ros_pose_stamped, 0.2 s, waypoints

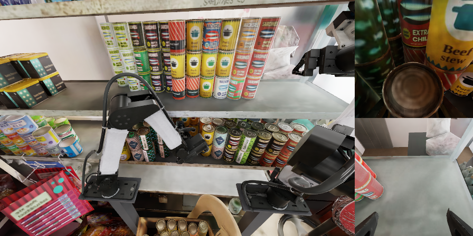R 193 -360 424, 83 0 -56, -1 -100 -1, 92. L 284 58 55, 93 25 -27, 25 -97 -1, 52. Camera -245 5 570, 79 8 -60, 8 -100 -4
right_pose: {position: {x: 0.1925, y: -0.3601, z: 0.4239}, orientation: {x: -0.882, y: 0.008, z: -0.471, w: 0.004}}
right_gripper: {position: 0.0918}
left_pose: {position: {x: 0.2841, y: 0.0575, z: 0.0545}, orientation: {x: -0.790, y: -0.098, z: -0.600, w: 0.082}}
left_gripper: {position: 0.0525}

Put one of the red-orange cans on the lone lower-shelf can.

right_pose: {position: {x: 0.1924, y: -0.3564, z: 0.4235}, orientation: {x: -0.881, y: 0.009, z: -0.473, w: 0.004}}
right_gripper: {position: 0.0843}
left_pose: {position: {x: 0.2839, y: 0.0585, z: 0.0533}, orientation: {x: -0.790, y: -0.100, z: -0.599, w: 0.085}}
left_gripper: {position: 0.0659}
